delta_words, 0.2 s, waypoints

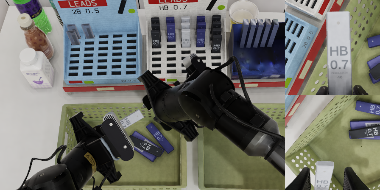R -43 669 306, -40 86 31, 57 50 -65, 25. L -138 715 280, 23 70 68, 46 54 -70, 19. Camera 879, -9 89 45, 99 10 0

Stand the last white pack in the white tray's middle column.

R left 5 up 11 near 12 tipnear 2 tipleft 3 close 1 L right 9 up 9 near 4 tipaway 2 cw 1 tipright 4 close 7
